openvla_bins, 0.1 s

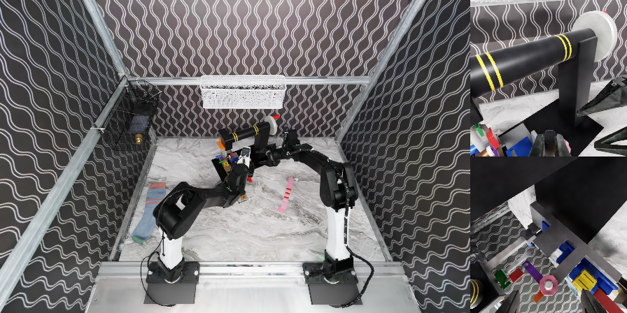R 125 3 991, -81 14 57, 30 93 20, 52. L 48 1 906, 21 -68 71, 97 21 -8, 10. Camera 900, 0 -63 -78

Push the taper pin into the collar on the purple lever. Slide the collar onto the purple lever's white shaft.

128 128 128 128 128 128 143 134 127 128 131 122 118 0
